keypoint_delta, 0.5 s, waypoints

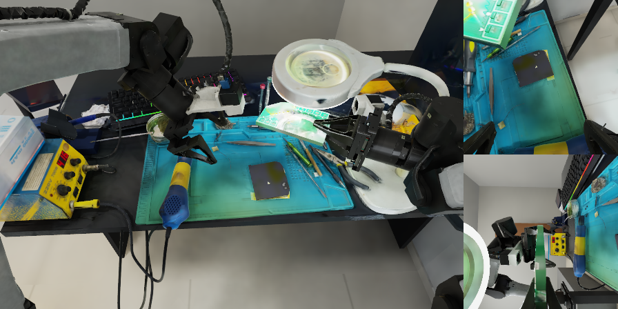R 156 373 400, -89 2 45, 3 100 2, 8. L -32 408 404, 61 79 -6, -19 7 -98, 92. Camera 551, 0 74 67, 100 0 0

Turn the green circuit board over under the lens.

R512491498500503498498491496 L501498498500501498501497507
